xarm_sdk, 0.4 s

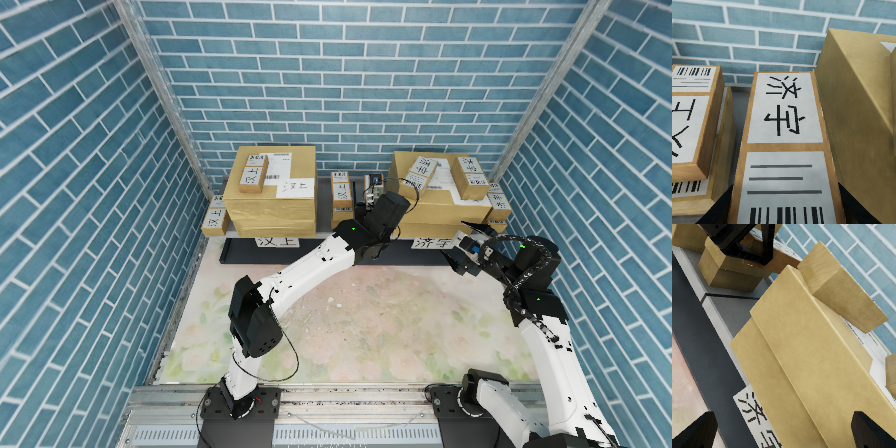R 320 -249 319, 82 54 -21, 53 -53 66, 87. L 426 -50 331, 92 -11 -38, -7 -99 13, 56. Camera -103 70 881, 64 -2 -77, -1 -100 2
right.set_servo_cartesian([319.7, -249.3, 318.8, 107.9, -46.0, 110.3])
right.set_gripper_position(785)
left.set_servo_cartesian([426.4, -50.4, 330.8, 161.6, -66.5, 13.2])
left.set_gripper_position(501)

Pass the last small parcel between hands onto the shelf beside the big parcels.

right.set_servo_cartesian([319.6, -251.2, 319.9, 108.2, -46.2, 109.7])
right.set_gripper_position(792)
left.set_servo_cartesian([435.5, -53.0, 239.1, 180.2, -64.6, -0.7])
left.set_gripper_position(137)
